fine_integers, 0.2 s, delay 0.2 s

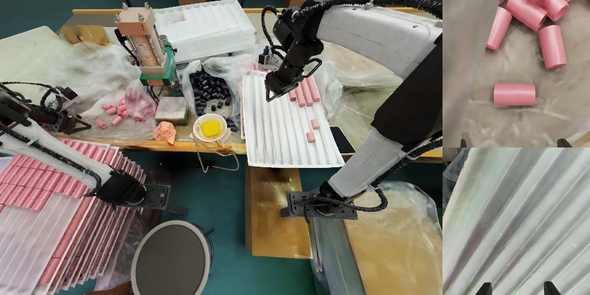R 326 -146 153, 7 15 -99, 57 -82 -8, 38. L 257 583 67, 42 -26 -87, -58 -82 -3, 67. Camera -86 1 555, 46 5 -89, 5 -100 -3
32608,-14603,15300,-28810,-9004,-1637,3841,25736,58325,6746,27790,-8908,7488,6738

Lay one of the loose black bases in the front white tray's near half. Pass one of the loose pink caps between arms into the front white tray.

35453,-7243,15456,-26599,-12494,-2959,4370,25528,57740,6645,27575,-8713,7320,6862
